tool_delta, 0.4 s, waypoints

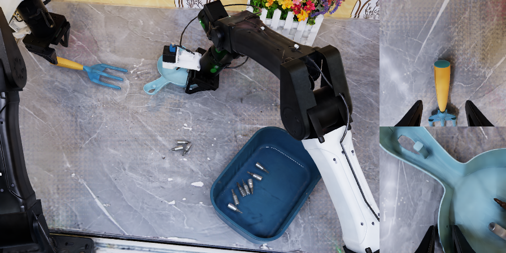R -3 710 564, -50 87 4, 8 0 100, 22. L -349 667 645, 4 99 10, 32 -11 94, 55. Camera 726, -1 85 53, 100 1 0

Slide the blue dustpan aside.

R499500499501498501501 L500500500500500500501
